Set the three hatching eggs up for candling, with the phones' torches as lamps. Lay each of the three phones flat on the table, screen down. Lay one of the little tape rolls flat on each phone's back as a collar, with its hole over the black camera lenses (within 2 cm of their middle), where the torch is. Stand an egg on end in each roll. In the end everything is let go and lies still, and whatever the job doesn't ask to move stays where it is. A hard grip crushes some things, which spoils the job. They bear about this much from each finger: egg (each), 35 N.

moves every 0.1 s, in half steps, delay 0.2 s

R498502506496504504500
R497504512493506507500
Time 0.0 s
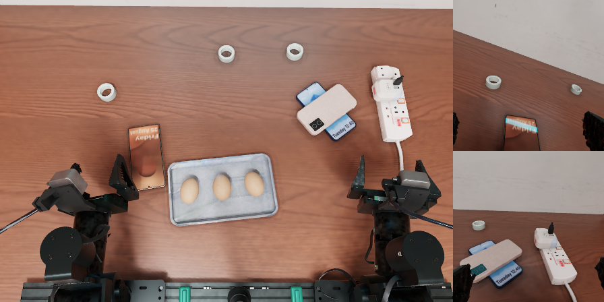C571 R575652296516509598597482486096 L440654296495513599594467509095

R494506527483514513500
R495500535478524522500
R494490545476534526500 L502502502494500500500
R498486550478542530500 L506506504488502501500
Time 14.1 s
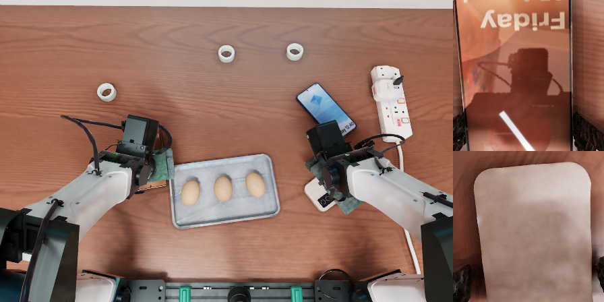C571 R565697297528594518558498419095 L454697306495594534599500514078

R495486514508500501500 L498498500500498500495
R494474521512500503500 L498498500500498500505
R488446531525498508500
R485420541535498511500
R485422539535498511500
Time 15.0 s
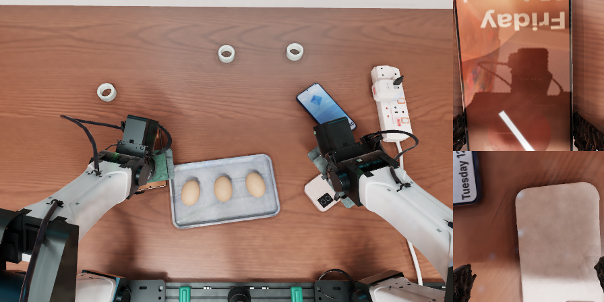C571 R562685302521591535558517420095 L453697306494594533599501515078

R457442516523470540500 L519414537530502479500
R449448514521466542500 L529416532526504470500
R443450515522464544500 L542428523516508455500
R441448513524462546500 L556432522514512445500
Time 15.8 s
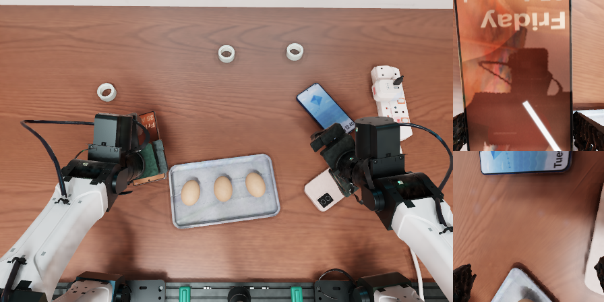C571 R551673308475580554558557442095 L457683307519588543595472515078

R436442503526462546500 L587408531516514428500
R438440503526462546500 L587406529516514428500
R438444501524462546500 L586404525518516428500
R438448497522462546500 L584406519516516428500
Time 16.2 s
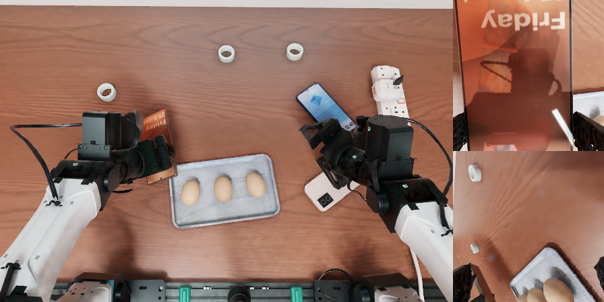C571 R543667311450565558550576459095 L466677308543579543583447514078

R439452495520462547500 L583412511512518429500
R441452493518462547500 L582422497506518429500
R443452493514464547500 L581432487502520428500
R445454490512464547500 L579436484498520428500
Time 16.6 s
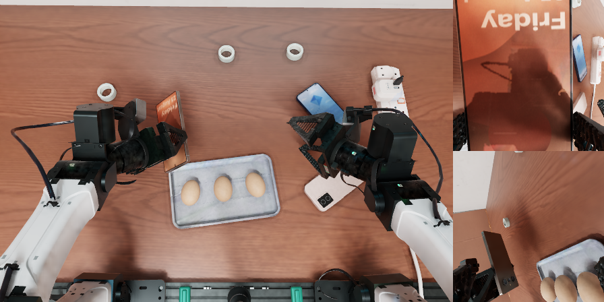C571 R534661313429543555538590478095 L475667312565559548565424506078

R447456486510464545500 L578442478492524430500
R446464482506464544500 L576450472487524433500
R446470482501466540500 L576458468483526437500
R446476480497466534500 L569464464481528441500
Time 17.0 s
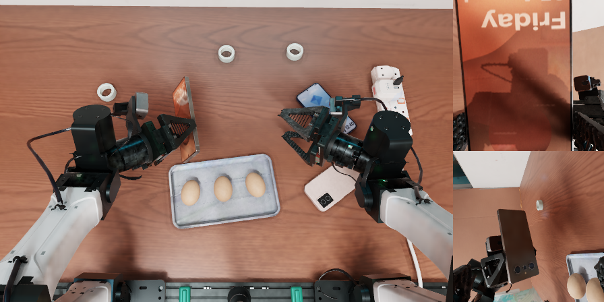C571 R527655316414518548519598497095 L483659315580532551539408497078

R462486481490476523500 L551480466479524460500
R467490487489482515500 L539490467475522470500
R468482497497488510500 L536486473484520475500
R468480501501490508500 L534482479492518477500
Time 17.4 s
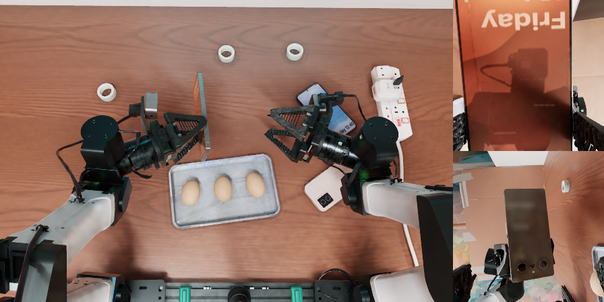C571 R520654315408505538505600498095 L489655313588515546517401500078

R472476506504492506500 L530490477492518481500
R479470512508494505500 L526494478491518487500
R481468516510496505500 L524494480493516489500
R481470516510498503500 L524490480499516490500
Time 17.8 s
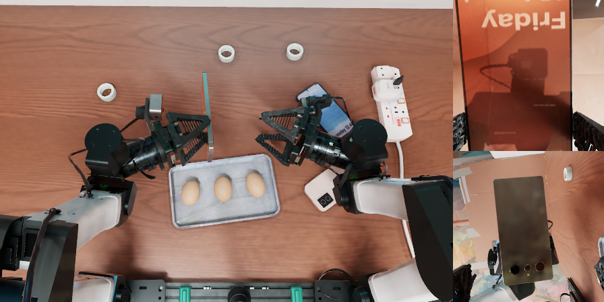C571 R516655314406504533502600494095 L492653312590507544507400502078

R479472516510500503500 L523490482499516490500
R481470516510500501500 L521494482499514492500
R487472517510500501500 L519494482500514494500
R491472515510500501500 L519496482500514496500
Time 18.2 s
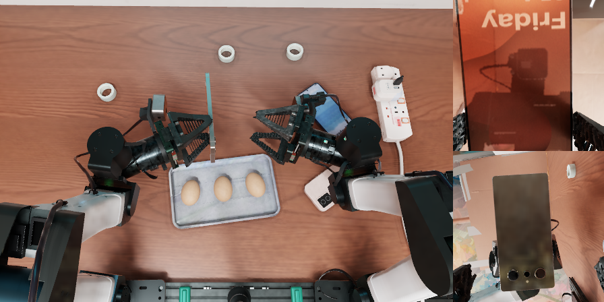C571 R513655314405503532501600494095 L493652312590503543502400502078

R495472512512500501500 L517496485502514498500
R495474510510500501500 L515496485504514500500
R495474510510500501500 L515496483506512500500
R495474510510500501500 L515494485506512500500
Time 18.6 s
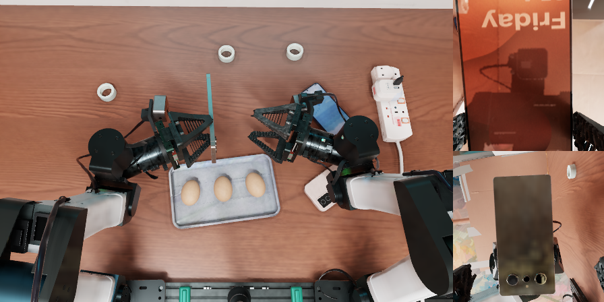C571 R513655315405503532501600494095 L493652312591502542501400505078

R497476508510500501500 L513496487504510500500
R498482504508500501500 L509498491502508500500
R498486502506500502500 L504498496
R498488500 L502496500
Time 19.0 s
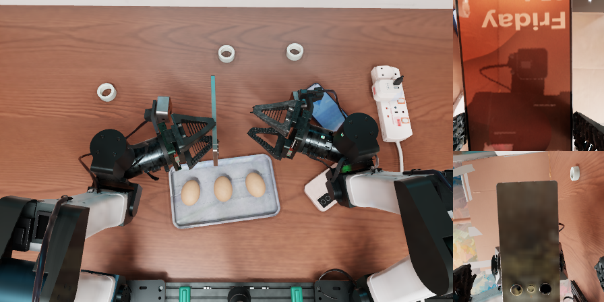C571 R512653316405502533501600496095 L495652310593502538500400503078

R500488500 L500496502
R500490500 L500496504
R500492500 L500496504
R500494500 L500496504
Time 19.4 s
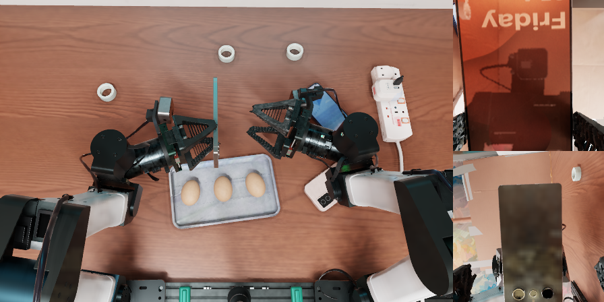C571 R512652316405502533501600497095 L495652309593501537500400503078

L500496504
L500496504
L500496504
L500496504
L500496504
R488500505498498500500 L500496504
R475502510 L498496504
R453508514494498498500 L498496504
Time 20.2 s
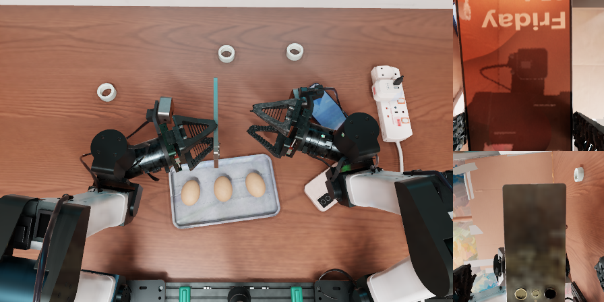C571 R512651316405501532500600499095 L495652309593501537500400503078

R445520516488500499500 L498496504
R449528520486500497500 L500498502
R459534519484502497500 L500498502
R467532515486504497500
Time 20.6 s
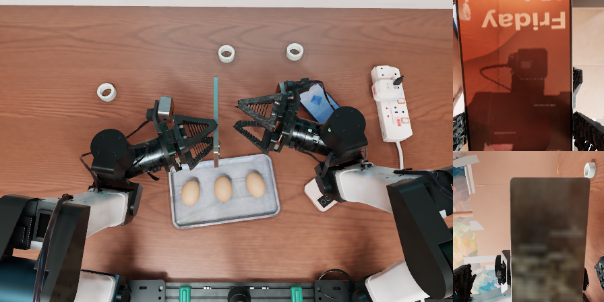C571 R503648318404500529500600501095 L495651310593501537500400502078

R473532510486504497500
R477532510486504497500
R481532512486504497500
R485534509486502497500
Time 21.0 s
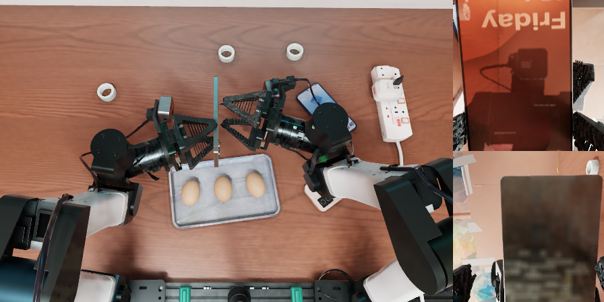C571 R498649319404500530500600500095 L495651310593501537500400502078

R487534507488502497500
R484534505488500497500
R480532502488500497500
R482532499488498497500 L502500496
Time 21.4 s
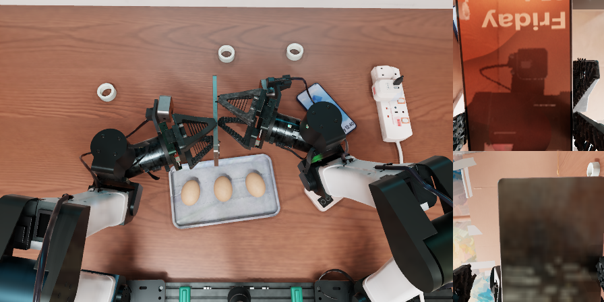C571 R496649320405500531500600499095 L495651310592501538500400502078

R484532495488496497500 L502500494
R486532495488496497500 L503500492
R486532495488496497500 L503500492
R485532493488494497500 L503500492
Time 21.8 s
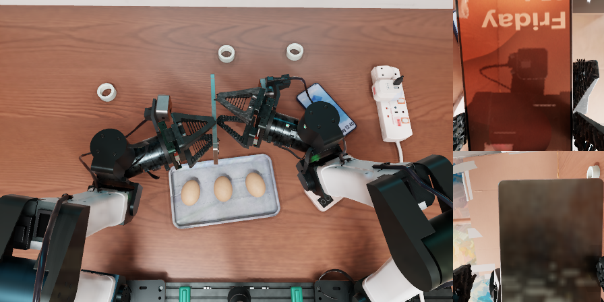C571 R496649320406500533500600499095 L495651311592501539500400502078

R487532493488494497500 L503500492
R489528491490494497500 L505500492
R491518491492496499500 L504500494
R506504502 L496500506
R508502505 L493500513500492500500
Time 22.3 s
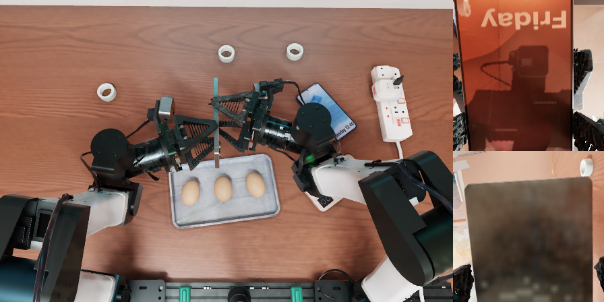C571 R493653319405503530501600494095 L496651308594501534500400502078

R508502505 L493500513500492500500
R506502504 L493500513500492500500
R506502504 L495500510500492500500
R506502502 L497500508
R504502502 L496500506
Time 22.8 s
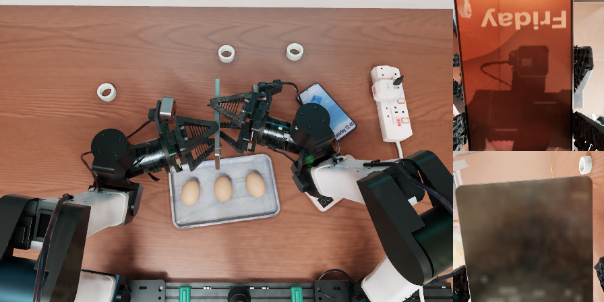C571 R493653319405503530501600494095 L496651309594501534500400502078

R504502502
hold
hold
hold
